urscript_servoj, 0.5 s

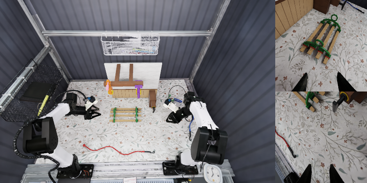R joints -11 83 63 -69 -32 -50, 254 -262 140, 10 52 -85, 66 -67 -33, 29. L joints 7 94 59 -40 54 59, 332 206 124, 24 -78 -57, -90 -40 18, 47. Camera -131 -53 891, 64 -2 -77, -2 -100 0
servoj([-0.1837, 1.4545, 1.0922, -1.2014, -0.5532, -0.8749]) # right
rq_move(175) # right
servoj([0.1182, 1.6435, 1.0248, -0.6988, 0.9439, 1.0372]) # left
rq_move(124) # left

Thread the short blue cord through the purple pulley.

servoj([-0.3676, 1.6429, 1.2541, -1.3935, -0.1522, -0.5237]) # right
rq_move(178) # right
servoj([0.1211, 1.6215, 1.0201, -0.6828, 0.8949, 1.0092]) # left
rq_move(125) # left
